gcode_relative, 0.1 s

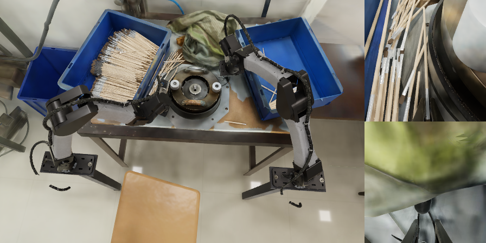R 459 -171 2, 33 7 -94, 20 -98 0, 22. L 305 103 4, 73 -22 -65, -33 -94 -5, 8. Camera -173 1 992, 36 1 -93, 7 -100 1

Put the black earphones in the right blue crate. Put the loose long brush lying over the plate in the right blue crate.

T1 G91 G1 X0.3 Y-0.2 Z-0.2 A-0.2 B-0.1 C0.0 S12.7
T2 G91 G1 X0.2 Y0.4 Z0.0 A0.2 B0.1 C-0.1 S0.0
